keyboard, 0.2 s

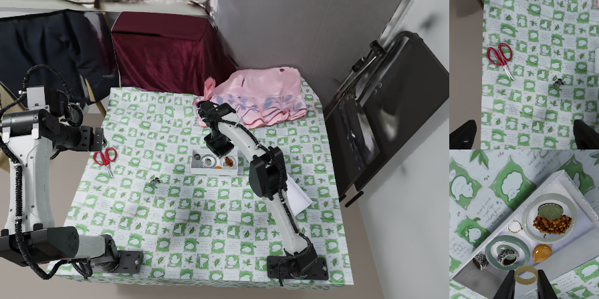R -3 855 543, -2 100 2, 68 3 -73, 22. L -391 635 438, 2 89 45, 100 -2 -1, 94. Camera 932, 2 83 55, 100 -3 0

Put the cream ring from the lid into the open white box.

R> d1 x11
